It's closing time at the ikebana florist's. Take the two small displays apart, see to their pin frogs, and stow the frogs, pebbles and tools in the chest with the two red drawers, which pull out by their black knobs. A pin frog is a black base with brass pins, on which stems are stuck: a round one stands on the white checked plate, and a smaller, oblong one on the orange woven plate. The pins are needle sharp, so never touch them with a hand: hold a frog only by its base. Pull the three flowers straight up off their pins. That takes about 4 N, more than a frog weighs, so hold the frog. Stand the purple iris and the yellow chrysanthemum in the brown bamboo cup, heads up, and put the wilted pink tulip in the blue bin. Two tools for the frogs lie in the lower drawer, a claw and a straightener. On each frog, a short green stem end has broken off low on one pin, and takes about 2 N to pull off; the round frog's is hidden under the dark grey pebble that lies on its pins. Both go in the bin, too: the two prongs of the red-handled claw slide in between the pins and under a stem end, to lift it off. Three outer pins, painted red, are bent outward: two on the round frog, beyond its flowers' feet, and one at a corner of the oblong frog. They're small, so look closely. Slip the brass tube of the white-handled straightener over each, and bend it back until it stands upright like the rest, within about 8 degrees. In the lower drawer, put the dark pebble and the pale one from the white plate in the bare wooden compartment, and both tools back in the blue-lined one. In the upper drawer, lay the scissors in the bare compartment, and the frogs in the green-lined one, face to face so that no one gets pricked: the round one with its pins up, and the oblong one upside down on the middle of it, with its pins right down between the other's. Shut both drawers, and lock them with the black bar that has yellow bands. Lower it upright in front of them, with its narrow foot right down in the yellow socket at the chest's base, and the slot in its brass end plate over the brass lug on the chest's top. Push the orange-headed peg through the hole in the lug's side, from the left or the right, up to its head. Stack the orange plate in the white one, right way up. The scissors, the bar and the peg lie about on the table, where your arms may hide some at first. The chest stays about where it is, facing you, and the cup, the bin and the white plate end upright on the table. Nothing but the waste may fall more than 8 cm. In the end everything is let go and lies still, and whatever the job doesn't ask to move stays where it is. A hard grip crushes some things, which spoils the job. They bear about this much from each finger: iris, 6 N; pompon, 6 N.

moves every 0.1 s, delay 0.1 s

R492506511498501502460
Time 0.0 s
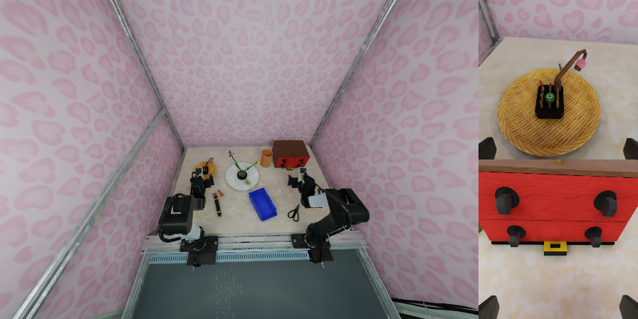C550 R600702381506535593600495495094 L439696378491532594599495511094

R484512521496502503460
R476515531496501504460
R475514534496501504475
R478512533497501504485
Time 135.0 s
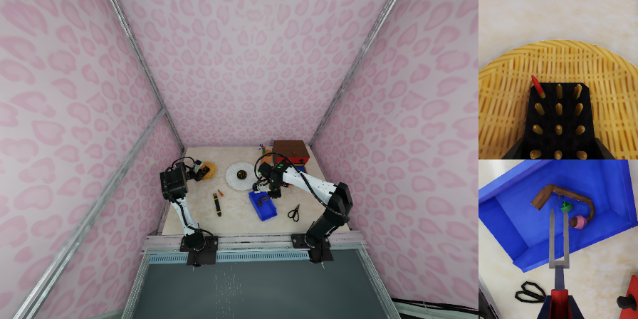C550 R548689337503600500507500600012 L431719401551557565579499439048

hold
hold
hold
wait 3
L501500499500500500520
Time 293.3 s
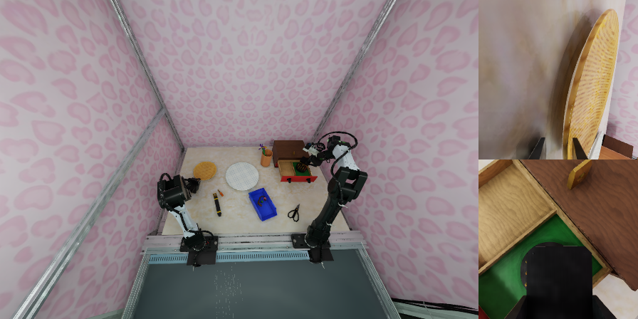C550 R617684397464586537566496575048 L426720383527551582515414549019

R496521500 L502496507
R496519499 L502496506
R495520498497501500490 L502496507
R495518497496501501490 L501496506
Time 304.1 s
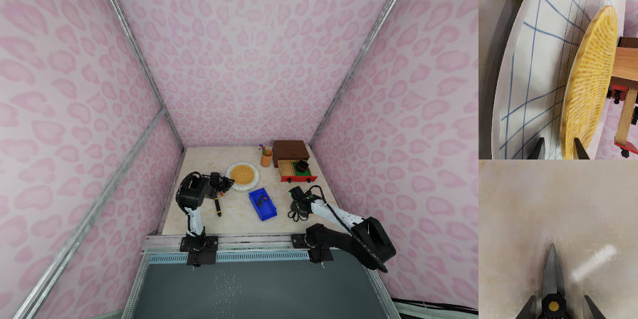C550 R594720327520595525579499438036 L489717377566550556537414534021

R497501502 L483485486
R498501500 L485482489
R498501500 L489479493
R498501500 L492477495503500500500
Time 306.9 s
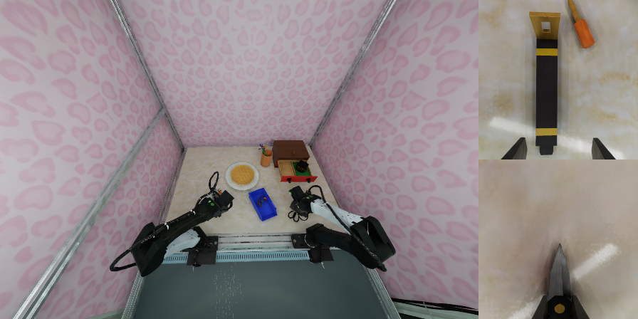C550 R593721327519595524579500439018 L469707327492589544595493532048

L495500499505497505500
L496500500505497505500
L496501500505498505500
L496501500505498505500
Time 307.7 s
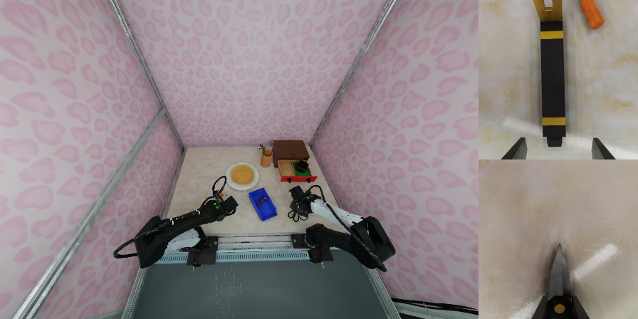C550 R593721328519595524579500439018 L469710324486589543596501529048

L497496506506497500500
L497496506506497500500
L498496506505498500500
L499496505504498500500
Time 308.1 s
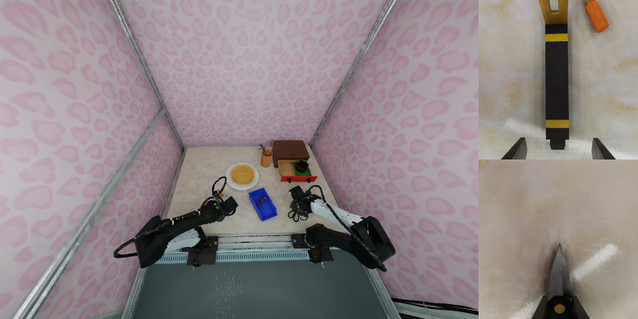C550 R593721328519595524579500439018 L468710324484588545595502531048

L501496504503499499500
L501498502
L502498502
L502499501
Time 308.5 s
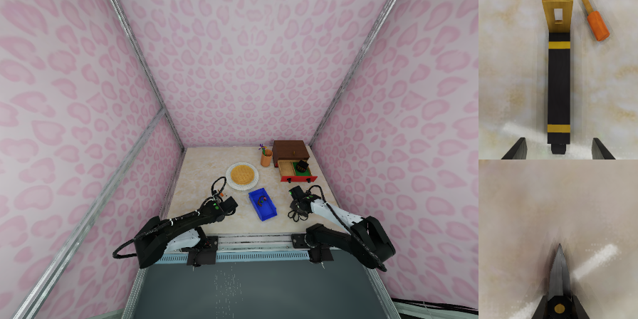C550 R593721328519595524579500439018 L468709325483587547595501532048

hold
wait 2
R502495494497499498490 L504510510501502498500
R505490488494499497490 L507520521503504496500
R505476490493497497490 L502527521502504497500
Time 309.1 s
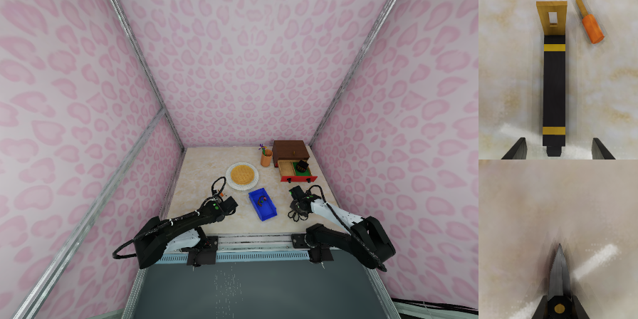C550 R593720328519595524579500439018 L468710326484586549595499532048

R505466492493496497490 L500528518501503498500
R504474492494496497490 L505516513501504496500
R504476496494496497490 L505511508500503497500
R505476498493496497490 L503509504499502498500
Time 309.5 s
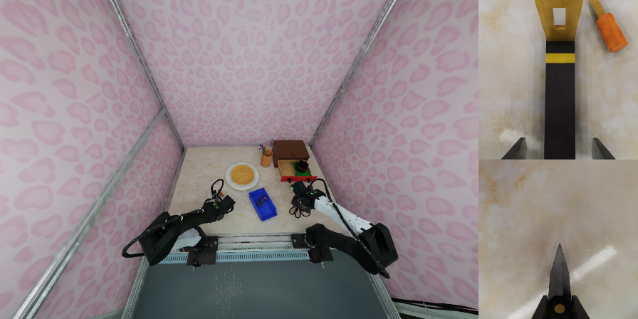C550 R592710330518595525581500442018 L465718330483585549595500532048

R503468507495495497490 L498512501497501499500
R502474507496496498490 L497512499496500500500
R501478507496496498490 L499508499497500499500
R502480509497498499490 L503504499498501498500
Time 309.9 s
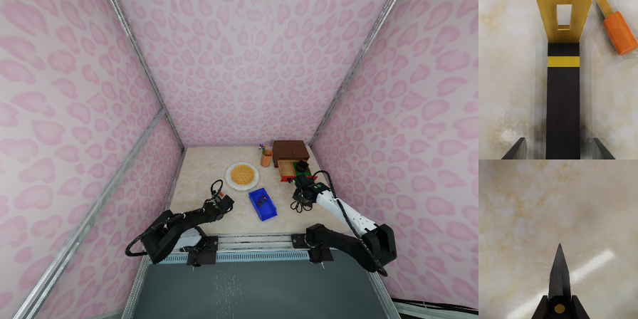C550 R592699335518595527583500445018 L464720331482586549595501532048

R500475516499499500490 L503503499498501498500
R499471520501499500490 L502503499498501498500
R498471521499494499490 L502503498498501498500
R499472521496490498490 L502503498
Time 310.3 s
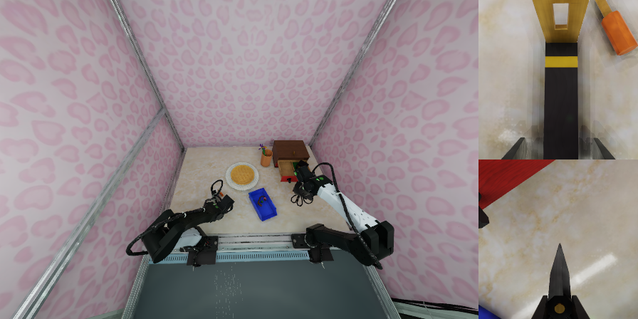C550 R591689342516594531584503446018 L465720331483586549595500532048

R500473520494488497490 L501502499
R499476523495488497490
R498479525496488497490
R498481528497489498490
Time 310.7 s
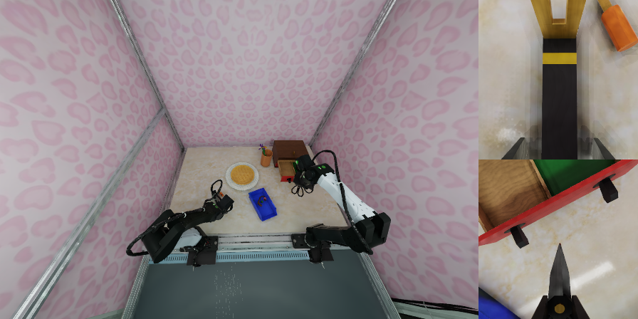C550 R590678352515593533589502454018 L465721331484587548595500532048

R499487520497491498490
R498488522498491499490
R497488525498491499490
R496484534499490499490
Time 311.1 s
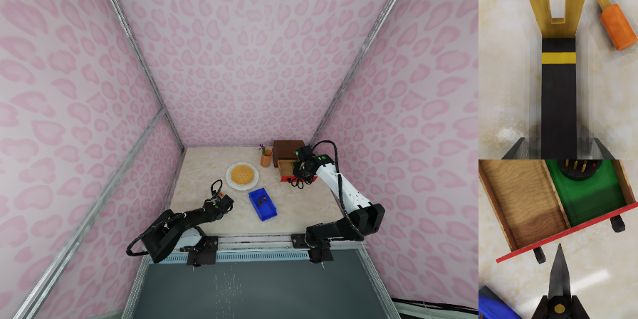C550 R589672361513593535593501462018 L465721331485587548595500531048

R497489528499492499490
R498492525499493499490 L500500500500500501465
R499495525499495499490 L500500500500500501465
R499493531500495499490 L500500500500500500482
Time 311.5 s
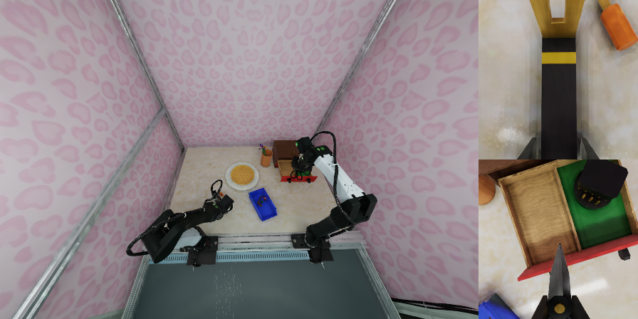C550 R588666371511592538595501469018 L465721331485587547595500531027

R499493535501496500490 L500499500500500500490
R498496537501492500490 L500500500500500500490
R497500540502489499490 L500500500500500500490
R496503543502486498490
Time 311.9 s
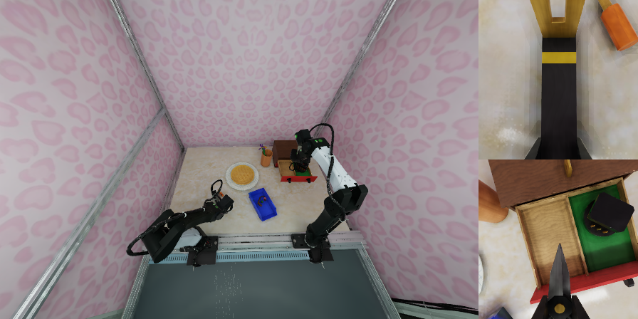C550 R587663383509591541597502474018 L465721331484587547595500531023

R495504534502488499490
R495514532506488499490
R495524530509487500490
R494531532511487500490
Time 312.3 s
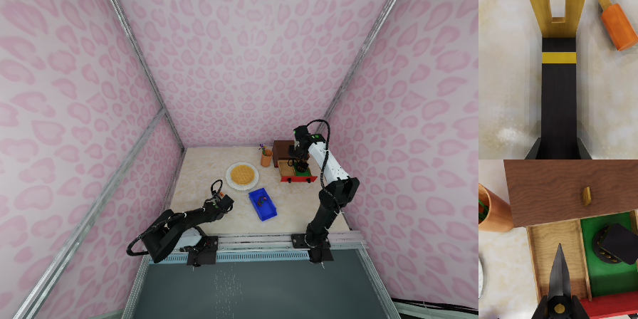C550 R586666393506590543599500485018 L465721331484587547595500531023

R496533522510490501490
R497529514510492501490
R499528505508494501490
R500525502508496501490
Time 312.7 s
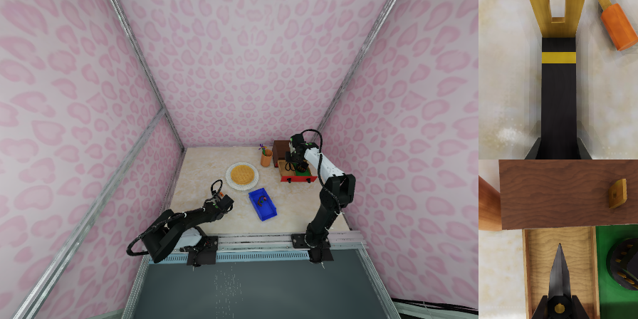C550 R585682395503590544600500495018 L465721331485587547595500531023

R500522503508498501490
R500514505507499502490
R500512507506499502490
R500509507506499502490
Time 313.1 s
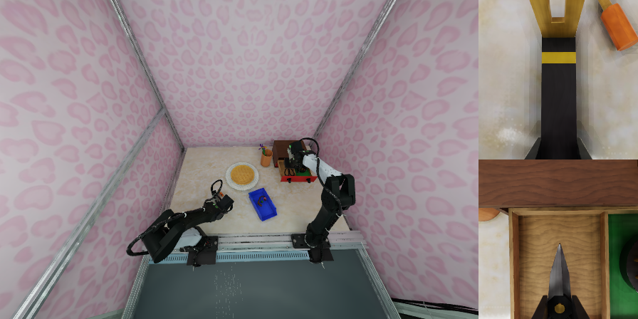C550 R586691393502589545600499497018 L465721331485587547595500531023

R500513504504500501490
R500514502503500501490
R499508503503500501490
R499507502
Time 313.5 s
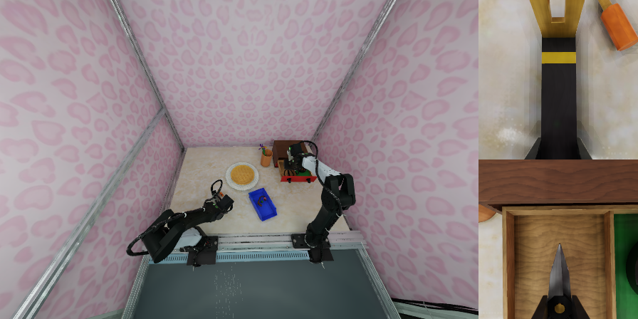C550 R586695393502589546600499497018 L465721331485587547595500531023

R499508501502500501490
R500510499500500501490
R500511498
R500511499
